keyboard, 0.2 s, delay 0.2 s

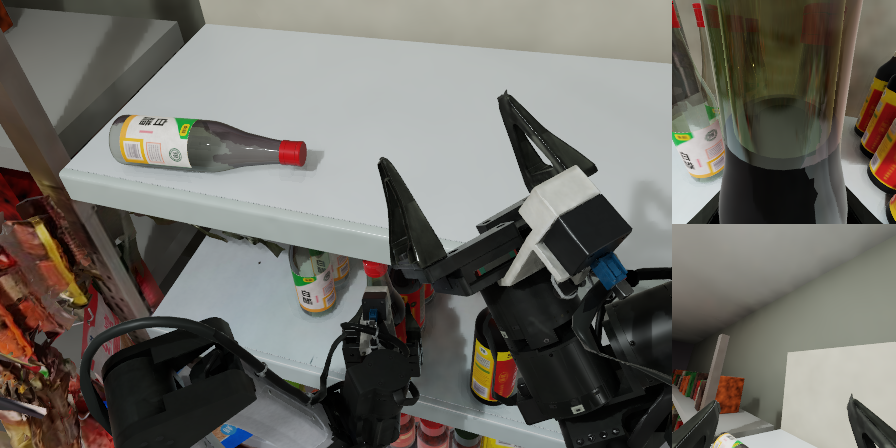R 51 263 328, -38 -69 62, 89 -9 45, 92. L -7 724 529, 11 9 99, 99 -5 -11, 60. Camera 867, -8 71 70, 99 11 0

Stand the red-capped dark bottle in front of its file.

R> f1 L> a1 f13 s2 k1 j2 x41
